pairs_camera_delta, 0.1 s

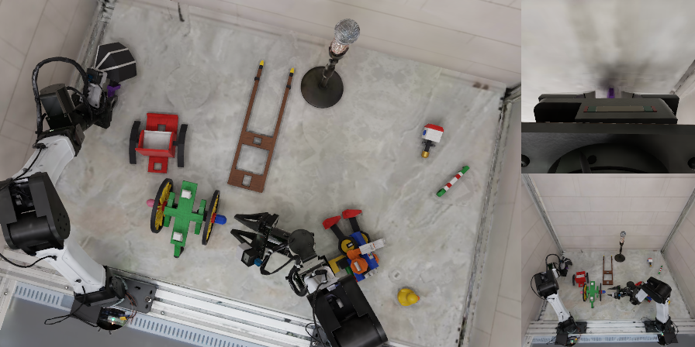R -56 128 1058, -92 -33 24, -20 88 44, 42. L -409 -205 1157, 28 -55 79, -93 -37 7, 28. Camera 1139, 0 -13 -99

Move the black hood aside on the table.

R: position x=+0 y=+0 z=+0 grip=-1 | L: position x=+0 y=-7 z=+1 rotation rx=+1.2 ry=+0.1 rz=-0.8 grip=-1
